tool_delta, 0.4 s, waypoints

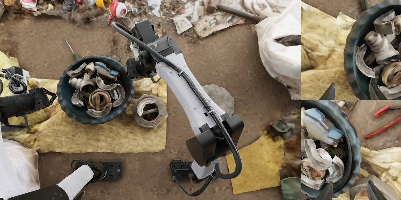R -56 544 245, -43 89 11, 88 39 26, 47. L -366 521 136, 6 91 41, 93 -20 32, 47. Camera 710, 2 97 25, 100 -2 0

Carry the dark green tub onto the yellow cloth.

done
